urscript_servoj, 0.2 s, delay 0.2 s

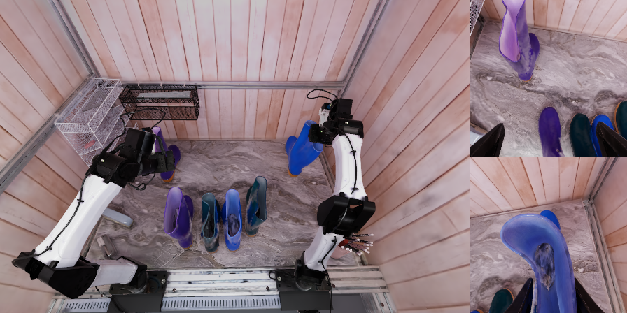R joints -12 105 121 -66 -8 0, 459 -384 326, 66 0 -75, -12 -99 -10, 34. L joints -23 77 93 -66 -13 -24, 325 218 333, 67 -2 -75, 9 -99 10, 93. Camera -125 -46 900, 64 -1 -77, -1 -100 0
servoj([-0.2056, 1.8408, 2.1051, -1.1461, -0.1358, -0.0064]) # right
rq_move(162) # right
servoj([-0.3974, 1.3443, 1.6154, -1.1491, -0.2300, -0.4249]) # left
rq_move(3) # left

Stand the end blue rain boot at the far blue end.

servoj([-0.2407, 1.9377, 2.1700, -0.9285, -0.2430, -0.0799]) # right
rq_move(255) # right
servoj([-0.5849, 1.2701, 1.5589, -1.2512, -0.3623, -0.5867]) # left
rq_move(0) # left
